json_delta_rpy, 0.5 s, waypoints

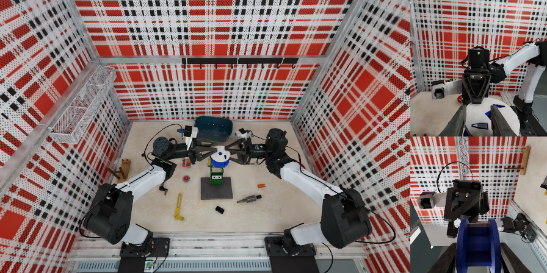R 278 -38 312, -2 100 1, 0 1 -100, 47. L 276 19 353, 3 -98 18, -100 -2 8, 29. Camera -125 52 895, 64 0 -77, -1 -100 0

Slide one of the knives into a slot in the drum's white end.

{"right": {"position": {"x": 1.1, "y": 0.2, "z": -0.3}, "rotation": {"roll": 0.1, "pitch": -0.1, "yaw": -0.4}, "grip": 0.37}, "left": {"position": {"x": -1.2, "y": 0.0, "z": 3.5}, "rotation": {"roll": -0.6, "pitch": -1.4, "yaw": 0.1}, "grip": 0.32}}
